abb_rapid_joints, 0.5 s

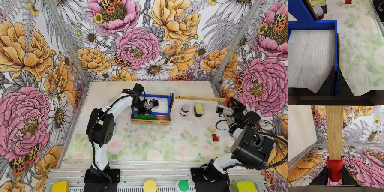R joints -41 88 33 57 -41 -89, 375 -485 216, 100 0 2, -2 0 100, 30. L joints -26 112 91 -51 36 62, 342 21 129, -5 -64 -77, -100 8 0, 5. Camera -126 71 889, 63 -1 -78, -1 -100 0
T_ROB_R: MoveAbsJ [-41.0,88.0,32.8,57.2,-41.0,-88.5], vmax, fine, tool0;
T_ROB_R: g_MoveTo 30.0;
T_ROB_L: MoveAbsJ [-26.4,112.0,91.2,-51.4,36.5,62.4], vmax, fine, tool0;
T_ROB_L: g_MoveTo 4.8;

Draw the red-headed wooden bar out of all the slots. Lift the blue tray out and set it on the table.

T_ROB_R: MoveAbsJ [-40.9,87.9,32.8,56.2,-40.9,-88.7], vmax, fine, tool0;
T_ROB_R: g_MoveTo 0.0;
T_ROB_L: g_MoveTo 0.0;
